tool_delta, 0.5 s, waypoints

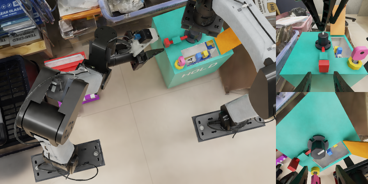R 170 839 322, 4 100 -1, 95 -4 -30, 49. L 57 887 294, 90 28 33, 34 0 -94, 40. Camera 1157, 0 99 17, 100 0 0

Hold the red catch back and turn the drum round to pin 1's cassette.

R509494504504500514501 L500500500500500500499
